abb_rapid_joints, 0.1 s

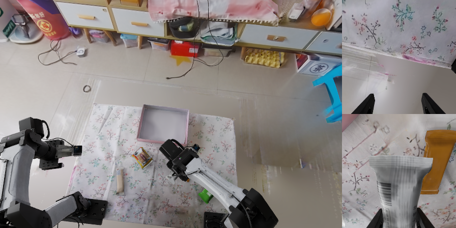R joints 49 96 63 -54 0 84, 194 -85 59, 3 4 -100, -58 -81 -5, 42. L joints 29 76 59 -74 0 105, 180 410 124, -1 0 -100, -97 -24 0, 62. Camera 70 -48 920, 41 3 -91, 10 -99 2
T_ROB_R: MoveAbsJ [49.2,96.1,63.1,-54.4,0.0,84.4], vmax, fine, tool0;
T_ROB_R: g_MoveTo 42.4;
T_ROB_L: MoveAbsJ [28.9,75.8,59.3,-73.8,-0.2,104.6], vmax, fine, tool0;
T_ROB_L: g_MoveTo 62.1;

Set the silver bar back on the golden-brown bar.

T_ROB_R: MoveAbsJ [44.7,93.4,57.2,-53.9,0.0,80.2], vmax, fine, tool0;
T_ROB_R: g_MoveTo 40.0;
T_ROB_L: g_MoveTo 63.1;
